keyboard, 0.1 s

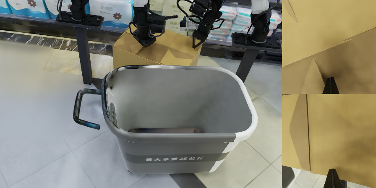R 304 898 1076, -28 95 -14, 41 25 88, 0. L 63 914 1088, 13 94 31, 65 16 -74, 0. Camera 1203, 3 76 64, 100 -4 0

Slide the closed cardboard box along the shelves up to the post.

R> d13 f2 s1 i1 L> d4 r5 s12 k1 q1
